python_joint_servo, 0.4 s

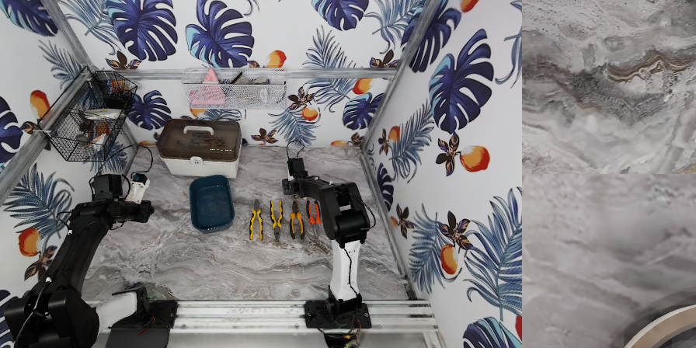R joints 15 119 74 -10 5 5, 491 -198 14, 56 7 -82, 12 -99 0, 32. L joints 10 68 54 -46 11 17, 295 325 156, 52 -9 -85, -17 -99 0, 25. Camera -119 -64 882, 62 0 -79, 0 -100 0
right.servo_j([0.256, 2.082, 1.292, -0.167, 0.079, 0.089])
right.gripper.move(0.032)
left.servo_j([0.183, 1.179, 0.942, -0.805, 0.184, 0.299])
left.gripper.move(0.025)

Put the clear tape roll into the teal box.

left.servo_j([0.196, 1.157, 0.922, -0.775, 0.198, 0.306])
